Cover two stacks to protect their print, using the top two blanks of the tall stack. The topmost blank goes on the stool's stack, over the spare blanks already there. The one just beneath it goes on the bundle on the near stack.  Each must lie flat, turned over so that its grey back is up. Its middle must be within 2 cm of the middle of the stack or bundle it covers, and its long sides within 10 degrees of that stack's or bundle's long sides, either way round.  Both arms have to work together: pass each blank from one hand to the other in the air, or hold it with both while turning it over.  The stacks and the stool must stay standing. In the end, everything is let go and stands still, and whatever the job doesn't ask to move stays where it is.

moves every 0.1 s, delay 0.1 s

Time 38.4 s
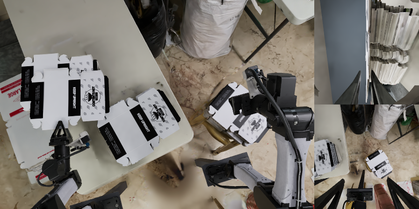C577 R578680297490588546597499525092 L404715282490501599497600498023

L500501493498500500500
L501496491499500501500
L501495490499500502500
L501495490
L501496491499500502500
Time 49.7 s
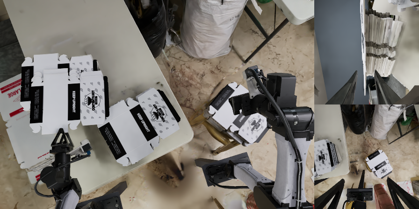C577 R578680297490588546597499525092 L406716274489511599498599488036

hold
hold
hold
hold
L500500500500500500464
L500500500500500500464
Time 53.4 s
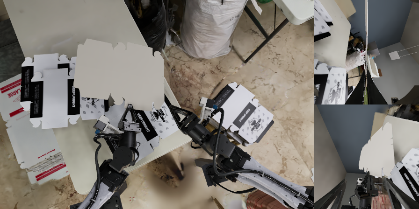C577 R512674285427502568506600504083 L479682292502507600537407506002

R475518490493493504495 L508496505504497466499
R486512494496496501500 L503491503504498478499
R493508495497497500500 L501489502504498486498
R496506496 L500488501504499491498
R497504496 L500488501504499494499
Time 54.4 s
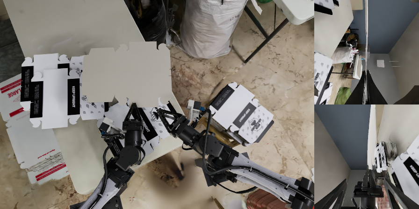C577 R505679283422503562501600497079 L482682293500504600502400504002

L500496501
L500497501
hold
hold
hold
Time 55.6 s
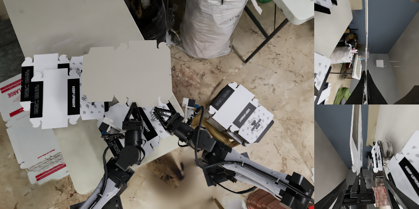C577 R500685287421508561505600494079 L482681293500503600501400503002

R494477519503501505484
R496477516503501505484
R499479511503501504474
R501479508503502504481
R502478507503502504473
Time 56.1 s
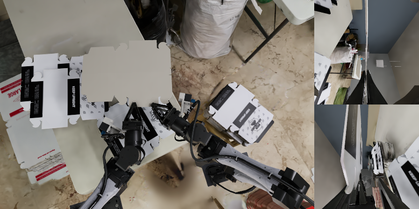C577 R498685290421507560504600494049 L482681293500503600502400503002

R502478508503502504482
R502480507502502503491
R503483507502502502500
R503483507502502503500
R503485506502502502500
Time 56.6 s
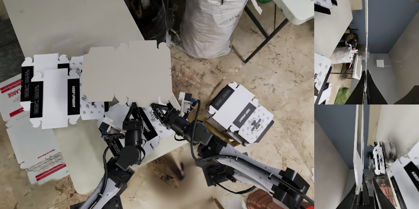C577 R498682291421505561502600495026 L482681293500504600502400504002

R502489504501501502474
R501493502501501501474
R501497501501500500494
hold
hold
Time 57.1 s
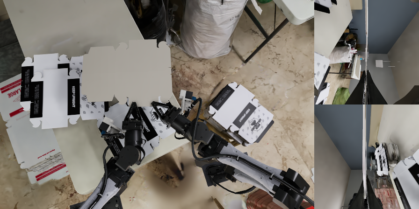C577 R498680292421503562500600496002 L482681293500503600500400503002

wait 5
L500501499500500501527
L500501499500500501527
L499501499500500500516
R499499498
R499499498498500502499
R499499498498500502499
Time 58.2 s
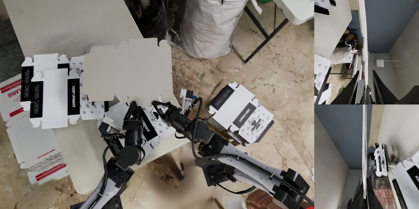C577 R499680293422503562503600498002 L482681293500503600503400503028

R499499498498500502499 L501500487500500498519
L502499474500500499519
R508496505499501502499 L493502463499499508527
R516493512499502502499 L482507461497497518519
R536489524500504500499 L472511474497496527513
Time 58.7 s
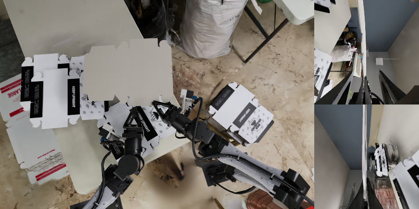C577 R501679294422503563501600497002 L481679283502503600507400503065

R551487533500505499499 L469511487497496533505
R560486534501506498499 L470515498495497537500
R561487529502504497499 L469518503494497539500
R561494523501503494499 L471517505495500539500
R561499520501503492499 L472517505494501539500
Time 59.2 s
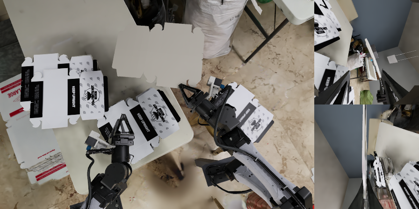C577 R526677309433507574503600493002 L469680280496505600541409506069

R561506514501503490499 L473518504493503540500
R561510511500503489499 L475518504493503539500
R561516507498502488499 L475518503493504539500
R560520505497502488499 L475520503492504539500
R559523500497501488499 L475520502491505539500
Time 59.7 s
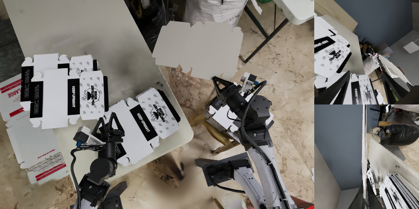C577 R560685316448523582514597482002 L455683283492510599580441512069

R558525497497500489499 L475519501491506539500
R557529494496499490499 L475519500492506539500
R556533492495499491499 L476520499492507539500
R554537488495498492499 L476522498491507539500
R553537486496498493499 L476521497490507538500
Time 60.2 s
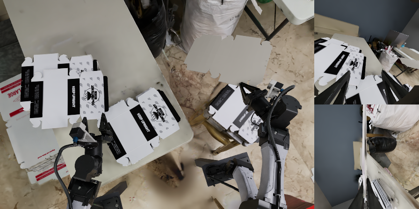C577 R586697314460537584519593468002 L443687283490514599597479513069

R551538482497497495499 L476521496491508538500
R550539479498497497499 L476520496491509538500
R548539475501496498499 L477522495490509538500
R546539472504496499499 L478522494490510538500
R543539469507497500499 L478522492491510537500
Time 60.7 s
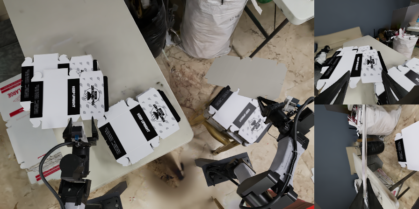C577 R613718302465548580513587453002 L430692281488520597596529505069

R540540467510498500499 L478522491491511537500
R535542465513499500499 L480523491491511537500
R532544464516500499499 L481523490491512537500
R525548463519502498499 L481523489491512536500
R521550463522504496499 L481522489492512536500
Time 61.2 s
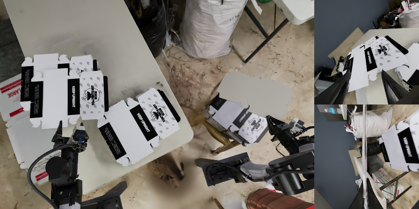C577 R627737287466542584500590456002 L420697278488523597576564494069

R510554465523507494499 L483523489492512536500
R503557467524509491499 L484524489493513536500
R489559473523510490499 L484523489494513536500
R481562478522510488499 L484525489494513536500
R471562486519509487499 L486531490494513536500
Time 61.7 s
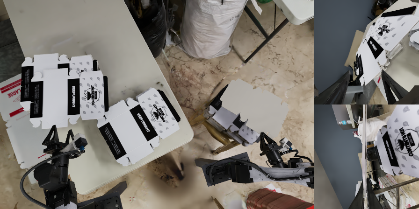C577 R628765270476517596488597480002 L409702273487523596536592482069

R465562491516509487499 L488536491494513535500
R470548497511507488499 L496538496496511527500
R477535500507505491499 L502537500498509520500
R488517501504503493499 L505529500497506510500
R493507501503503496499 L503523498496503503500
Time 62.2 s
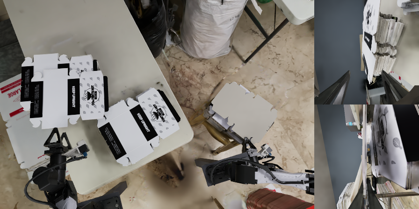C577 R619786268482506598498600493002 L406712272490519598499598480069

R494501501502503499499 L502513497497501501500
R492500501502503502499 L501512498
R491499501502503503499 L501512497497500499500
R491499501501503504499 L501512497497500498500
R492498501501502504499 L500510498
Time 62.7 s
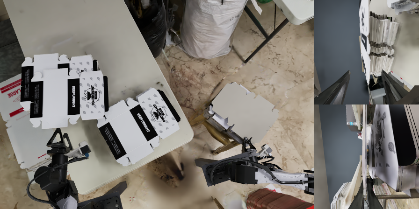C577 R619787268484506599502600495002 L407713272491520598497598480069

R494497501501501503499 L500507499
R495498501 L500504499
R496498500 L500502500
R497499500
hold
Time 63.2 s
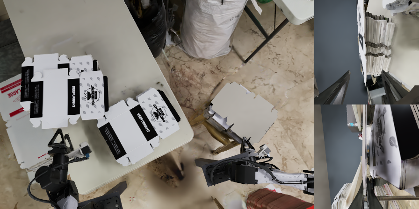C577 R618786268485505599500600495002 L407715272491522597498598478069

hold
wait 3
R499504498 L499500503501501500500
R499508496 L498501505
R499511494 L498500509503501500500
R501514493499500498499 L498497512505501500500
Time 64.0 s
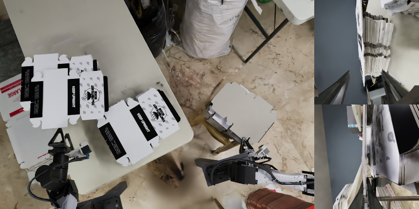C577 R617787268487503599496600496002 L406716273492521597498598479069

R502516495499499497499 L499498514505501500494
R502519496499498497499 L500499515504500499494
R502517498499497497517 L501499515504500499491
R503511498499498497517 L500498516505500500494
R502506498499498497529 L498497516505499500489
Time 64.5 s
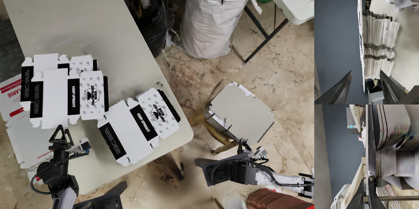C577 R616791267488503599496600496018 L406717277493515599497599485058

R502505498499497497518 L498497516504499500492
R497505495499495497520 L498494514504499500488
R493505492499493498513 L497491513505499501492
R488503488499490498506 L497489511505498502490
R484501487498488499500 L497489509504498501493
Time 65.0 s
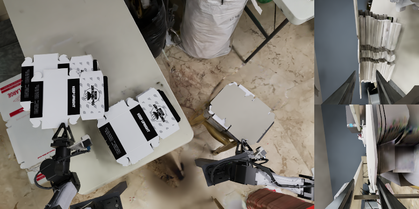C577 R615791265485503599496600496048 L406720280494514599498599486041

R485492488500488499500 L497488508503498501500
R487481490501488500500 L497488507503499501500
R489472491503489499500 L497488507503499502500
R493470490503490497500 L497488507503499502500
R499481491501493494500 L498490506503499501500
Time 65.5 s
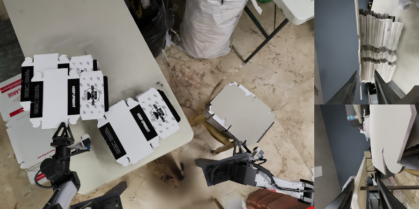C577 R609783262474498597489599499048 L406718281493512599498599488036

R501492494500494493500 L499493504
R502498496499496494500 L499496502
R503499496499497495500 L499498501
R503499496499497496500
R503499497499497496500
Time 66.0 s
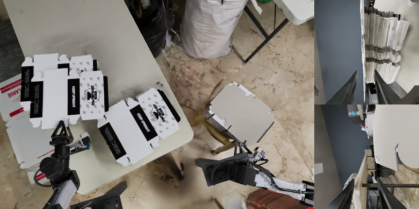C577 R608781261471498596492600499048 L405717282493510599497599490036

R503499497499498496500
R502500498
hold
hold
hold
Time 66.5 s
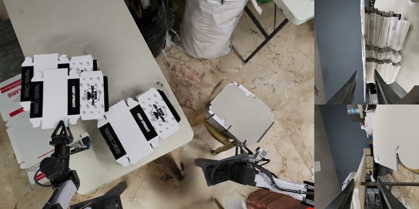C577 R609781260469500595495600499048 L405717282493510599497599490036

hold
L500498500500500500464
L500496500500500500464
R505486497498500500500 L500476500500500500489
R510471493496499500500 L502468497497500498500
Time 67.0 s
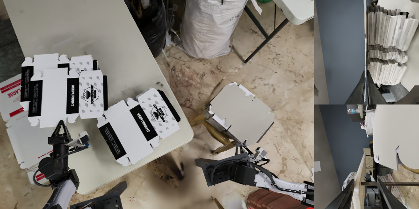C577 R609781260469500595495600499048 L405713283493507599496600492002

R526454494483496499507 L502453496500501499500
R538445497471494499507 L502446497504501500500
R539442517462493497507 L504441499506501498499
R532445536458493498500 L507440499506501495499
R511447555465497502500 L515444500506500485499
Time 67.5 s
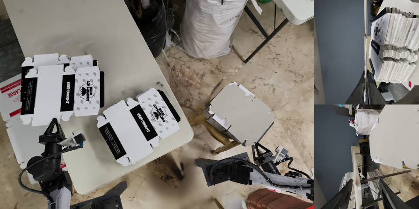C577 R622757262463541583521591464058 L405695283493510599502599490002

R497449562472503504500 L522448501506500477499
R480452563481505505505 L529453502506498465499
R469454561487505505505 L531456503506496455499
R457456556493504505500 L535460503506494448499
R450457552497503505500 L536463503506492444499
